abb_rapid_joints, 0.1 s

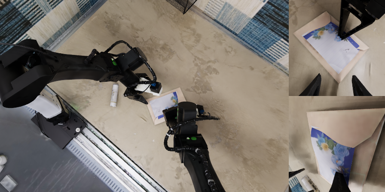R joints 40 104 50 -3 -10 73, 289 -13 21, 28 49 -82, -40 -72 -57, 0. L joints -20 96 45 -13 38 43, 279 88 44, 9 -69 -72, -96 -26 13, 51. Camera 142 -2 771, 17 14 -98, 64 -77 1
T_ROB_R: MoveAbsJ [40.3,103.6,50.4,-3.2,-10.5,73.3], vmax, fine, tool0;
T_ROB_R: g_MoveTo 0.0;
T_ROB_L: MoveAbsJ [-20.3,96.0,45.0,-13.4,37.9,42.9], vmax, fine, tool0;
T_ROB_L: g_MoveTo 51.1;

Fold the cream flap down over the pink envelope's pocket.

T_ROB_R: MoveAbsJ [40.3,100.6,53.1,-10.7,-10.4,73.9], vmax, fine, tool0;
T_ROB_L: MoveAbsJ [-22.3,85.6,38.5,-5.0,32.7,27.6], vmax, fine, tool0;
T_ROB_L: g_MoveTo 49.5;
